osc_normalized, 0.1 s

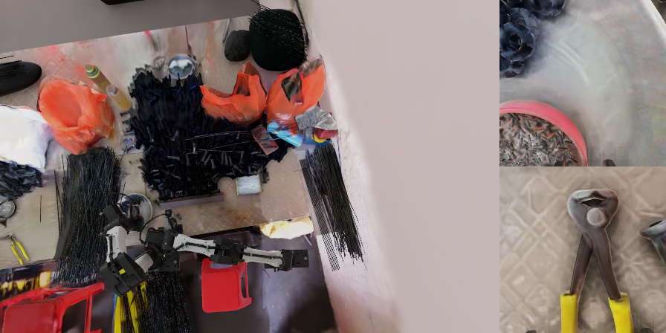R 148 242 20, 32 23 -92, 14 -97 -19, 61. L 197 397 28, 24 -5 -97, -20 -98 0, 23. Camera 74 -131 1419, 26 -1 -96, -3 -100 0

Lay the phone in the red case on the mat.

[0.006, -0.003, 0.094, 0.009, -0.013, 0.003, -0.92, -0.012, 0.004, 0.068, 0.000, 0.000, 0.000, 0.50]
